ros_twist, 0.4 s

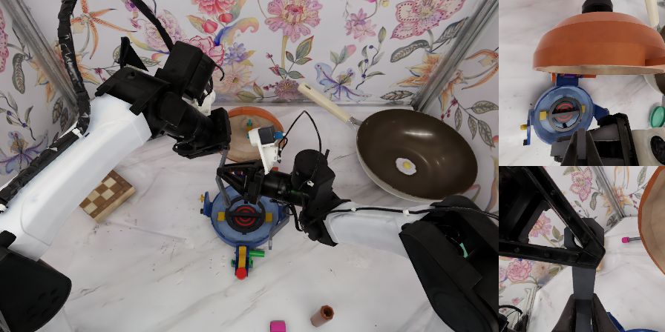R 357 51 186, 33 94 -4, 76 -29 -58, 16. L 390 53 230, 33 -41 -85, 0 -90 43, 6. Camera 8 8 696, 58 -1 -81, 0 -100 1

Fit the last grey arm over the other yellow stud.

right_twist: {linear: {x: 0.000, y: 0.000, z: 0.000}, angular: {x: 0.00, y: 0.00, z: 0.00}}
right_gripper: {position: 0.036}
left_twist: {linear: {x: -0.002, y: -0.003, z: 0.001}, angular: {x: -0.02, y: 0.01, z: 0.00}}
left_gripper: {position: 0.000}
